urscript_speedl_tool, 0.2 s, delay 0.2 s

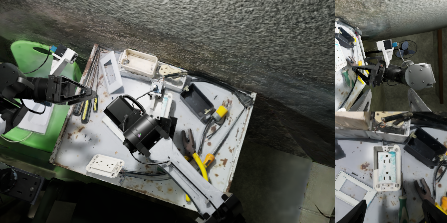R -31 992 206, 17 91 39, 97 -7 -24, 79. L -194 878 252, 100 1 -8, 0 -99 -17, 54. Camera 1121, 0 97 23, 100 0 0

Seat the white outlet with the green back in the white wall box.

speedl(in_tool([0.001, 0.002, -0.001, 0.00, 0.00, 0.00]), a=5) # right
rq_move(40) # right
speedl(in_tool([0.000, 0.000, 0.000, 0.00, 0.00, 0.00]), a=5) # left
rq_move(110) # left
